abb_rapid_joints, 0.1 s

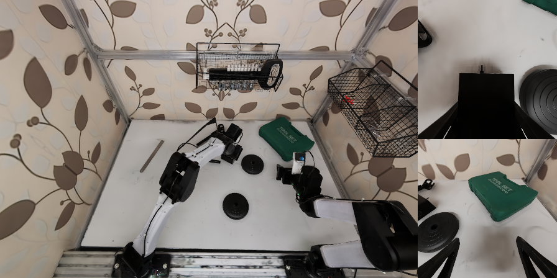R joints 3 86 20 40 6 2, 371 -298 80, 90 -4 -44, -4 -100 0, 93. L joints -37 144 122 -39 -2 -5, 490 -49 29, 41 -26 -87, -53 -85 0, 68. Camera -55 62 802, 63 1 -77, 1 -100 0
T_ROB_R: MoveAbsJ [3.0,85.8,19.6,39.9,5.8,1.6], vmax, fine, tool0;
T_ROB_R: g_MoveTo 92.8;
T_ROB_L: MoveAbsJ [-37.1,143.8,121.9,-39.3,-1.9,-5.1], vmax, fine, tool0;
T_ROB_L: g_MoveTo 67.9;

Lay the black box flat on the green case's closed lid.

T_ROB_L: MoveAbsJ [-35.9,144.0,121.4,-38.8,-1.8,-5.0], vmax, fine, tool0;
T_ROB_L: g_MoveTo 92.7;
